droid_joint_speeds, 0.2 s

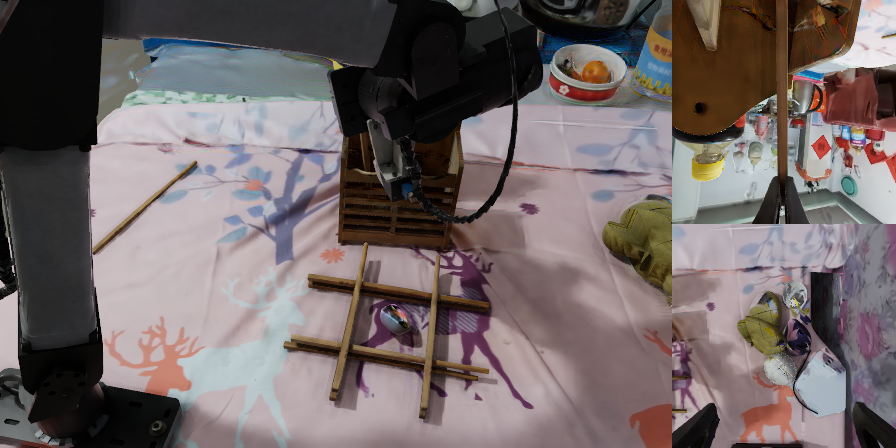R joints -12 78 98 -84 -6 -12, 278 -354 297, 43 0 -90, 1 -100 0, 93. L joints -58 104 86 -60 -67 97, 327 84 224, 82 42 -39, -49 86 -12, 6. Camera -238 1 554, 71 14 -69, 19 -98 0

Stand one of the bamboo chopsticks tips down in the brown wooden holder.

[0.00, 0.00, 0.00, 0.00, 0.00, 0.00, 0.00, -0.01, 0.00, 0.03, -0.02, 0.02, -0.02, 0.70]
